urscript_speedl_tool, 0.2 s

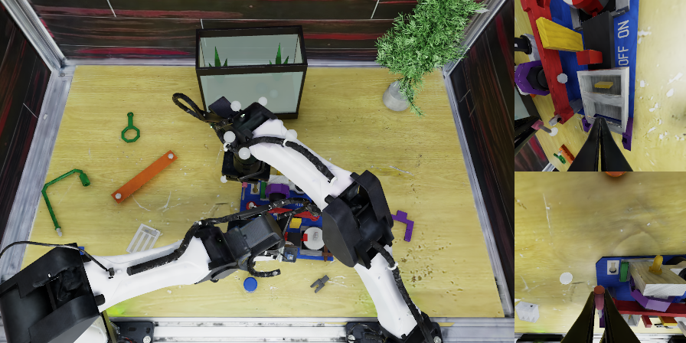R -19 784 340, -5 100 2, 99 6 -10, 12. L -9 810 209, 19 89 42, -16 45 -88, 0. Camera 857, 1 91 42, 100 -1 0

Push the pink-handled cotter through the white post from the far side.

speedl(in_tool([-0.005, -0.002, 0.000, -0.01, -0.01, -0.02]), a=5) # right
rq_move(255) # right
speedl(in_tool([0.002, 0.001, 0.001, 0.00, 0.00, 0.00]), a=5) # left
rq_move(255) # left
